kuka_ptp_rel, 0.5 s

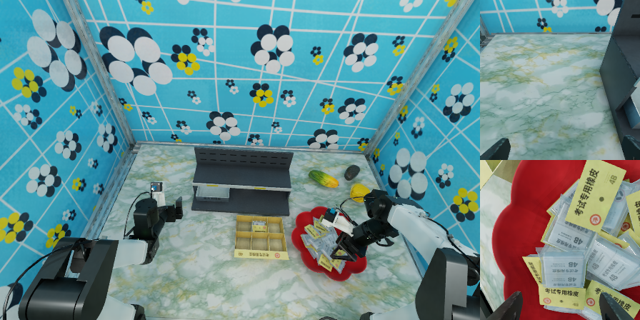R joints -10 89 58 -67 -25 -64, 236 -276 80, -5 44 -90, 78 -54 -31, 64. L joints -1 89 22 43 -2 -2, 388 304 82, 92 2 -40, 3 -100 1, 93. Camera -51 45 797, 67 0 -74, 3 -100 3

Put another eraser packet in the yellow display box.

R: PTP_REL {A1 1.69, A2 0.49, A3 -3.04, A4 4.50, A5 -0.14, A6 2.26}
R: GRIP(64.9)
